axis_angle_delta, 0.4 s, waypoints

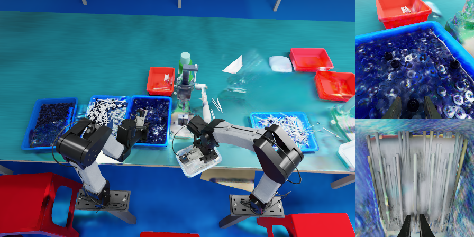R 191 -92 -5, -5 8 -100, 88 48 -1, 12. L 349 174 5, 82 -30 -48, -35 -94 0, 30. Camera -165 14 904, 52 1 -85, 3 -100 1

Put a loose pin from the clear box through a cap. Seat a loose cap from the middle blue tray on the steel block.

right position: 0.0 0.0 0.0; rotation: -0.01 -0.02 1.00 0.1; gripper: 1.0
left position: 0.0 0.0 0.0; rotation: -0.36 -0.28 -0.89 0.2; gripper: 2.6
